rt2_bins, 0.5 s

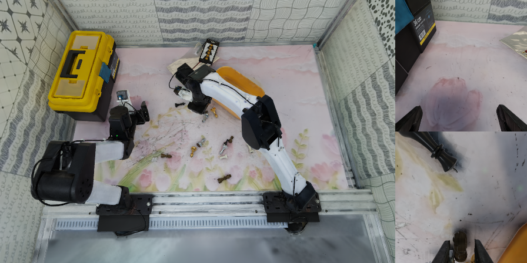R 384 16 28, 9 -4 -100, 87 -49 9, 26. L 378 293 76, 89 7 -44, 8 -100 0, 84. Camera -36 24 838, 36 1 -93, -1 -100 -2

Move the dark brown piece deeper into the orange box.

0 129 128 128 127 129 128 177 128 128 128 128 128 128 0
